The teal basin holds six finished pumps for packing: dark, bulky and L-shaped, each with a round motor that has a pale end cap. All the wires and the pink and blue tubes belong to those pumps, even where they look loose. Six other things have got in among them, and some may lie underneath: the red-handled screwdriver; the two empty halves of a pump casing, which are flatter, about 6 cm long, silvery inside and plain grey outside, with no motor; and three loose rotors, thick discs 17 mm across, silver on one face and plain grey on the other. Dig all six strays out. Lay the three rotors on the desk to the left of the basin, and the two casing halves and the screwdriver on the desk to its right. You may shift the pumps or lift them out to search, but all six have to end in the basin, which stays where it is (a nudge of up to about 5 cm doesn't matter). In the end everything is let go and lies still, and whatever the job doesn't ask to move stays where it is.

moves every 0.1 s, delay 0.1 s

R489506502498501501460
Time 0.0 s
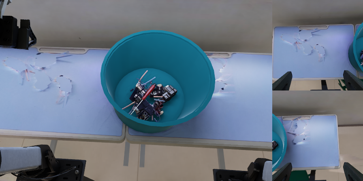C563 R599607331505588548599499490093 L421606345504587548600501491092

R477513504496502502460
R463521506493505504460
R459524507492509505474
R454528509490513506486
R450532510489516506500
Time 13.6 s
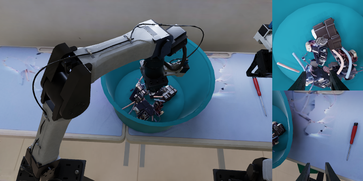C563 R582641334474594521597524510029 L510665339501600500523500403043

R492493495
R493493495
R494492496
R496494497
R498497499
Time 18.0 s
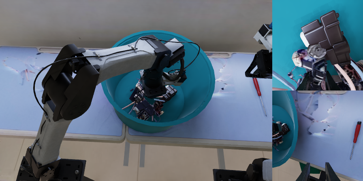C563 R580639333472594522596526510029 L510676337499600499522499402026

L512481534504533496490
L510484540504541496490
L508489543504545497490
L508492541503548498490
L507496536504544498490
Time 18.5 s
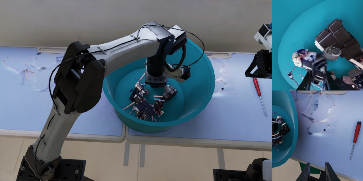C563 R580639333472594522596526510029 L513673348500600500484500401026

L507500531504539497490
L504502521503527498490
L503502514503518498490
L501499510502510498490
L500499508502506499490
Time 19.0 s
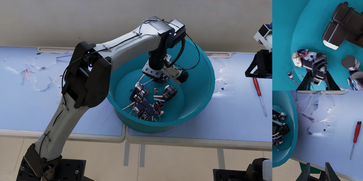C563 R580639333472594522596526510029 L514676355501600501449501414026

L499499507501503499490
L499499507
L499499506501501499517
L499499506501501499517
L498499506501501499514
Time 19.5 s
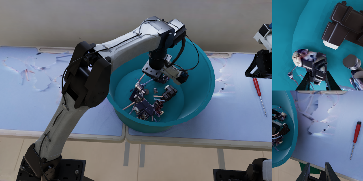C563 R580639333472594522596526510029 L515676356502600502447502415034

L498498504
L500497502
L502497500
L502485499
L502473499
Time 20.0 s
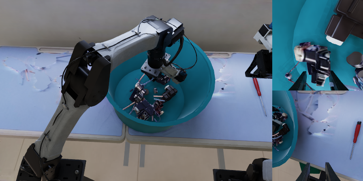C563 R580639333472594522596526510029 L514677357502600502446502416041

L502461494501490495487
L502457489502481491487
L498460476500470487493
L498458467500463482500
L497466459497459480500
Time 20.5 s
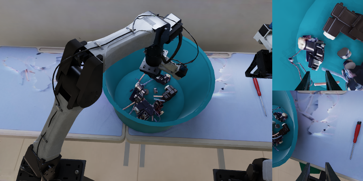C563 R580639333472594522596526510029 L512669354506600504461506408029

L496477454493458480500
L499494454490461482500
L501505458488464484500
L504510470490474489500
L505510480492484493500
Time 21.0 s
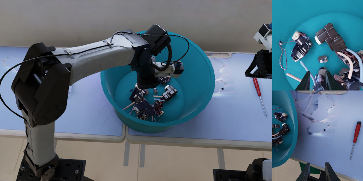C563 R580639333472594522596526510029 L511668342526596508507506400029

L506501488496492495500
L504496490497496496500
L503495489497498497500
L502495489498498497500
L502494490498499497500
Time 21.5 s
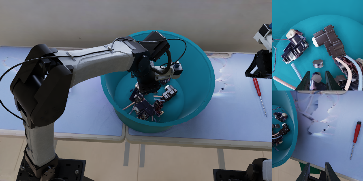C563 R580639333472594522596526510029 L512671341528596508517503402029

L502494490498499498500
L503491493
L502491495
L500493497
L499497499
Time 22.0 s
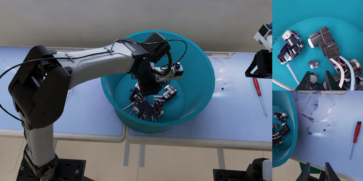C563 R580639333472594522596526510029 L513670338530595506518501402029

hold
L499502499
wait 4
L500505502498497508507
L500508505496495515507
L506511513497492519500
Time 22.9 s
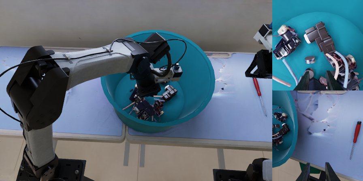C563 R580639333472594522596526510029 L511669336525597502519498402033

L509515519499491520500
L506514518501492515500
L506513517504494509500
L504511515504496505500
L504512513503497505500
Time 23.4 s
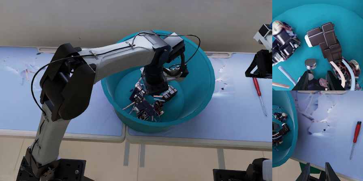C563 R580639333472594522596526510029 L513672338506600498527497404035

L503513511502498504500
L504514511503499503500
L504514510503500503500
L504513510502500503500
L504513510502500502500
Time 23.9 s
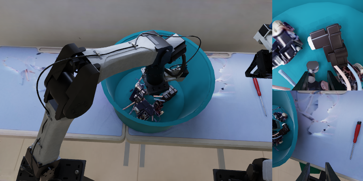C563 R580639333472594522596526510029 L512674338503600498528497404035

L504510510503500502500
L504508510503500501500
L504507510503499501500
L504508509
L503506508
